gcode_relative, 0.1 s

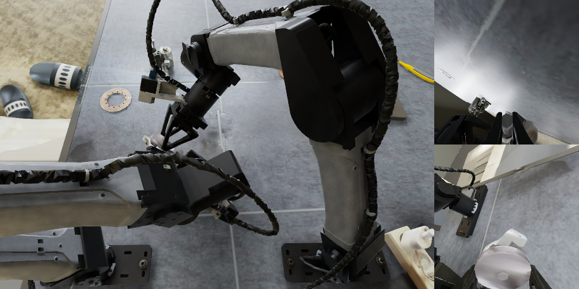R 235 107 92, -54 65 -54, 81 23 -54, 55. L 178 56 64, 64 1 -77, -59 65 -47, 13. Camera -43 9 554, 50 -2 -87, -1 -100 1

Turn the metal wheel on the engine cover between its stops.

T1 G91 G1 X-0.2 Y0.3 Z0.8 A0.8 B-0.7 C0.8 S14.4
T2 G91 G1 X-0.3 Y-1.0 Z-0.3 A-0.3 B0.1 C0.0 S0.0
